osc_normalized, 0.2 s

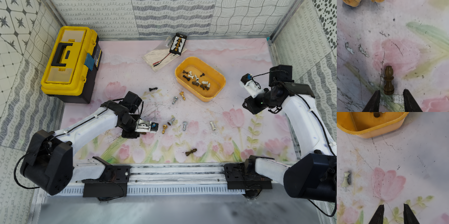R 268 -304 131, 27 17 -95, 50 -86 -1, 25. L 180 172 38, -4 -18 -98, -99 11 3, 30. Camera -36 24 838, 36 1 -93, -1 -100 -2

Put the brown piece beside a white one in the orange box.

[0.000, 0.000, 0.000, 0.000, 0.000, 0.000, 0.43, 0.000, 0.000, -0.029, -0.001, -0.001, -0.005, 0.29]
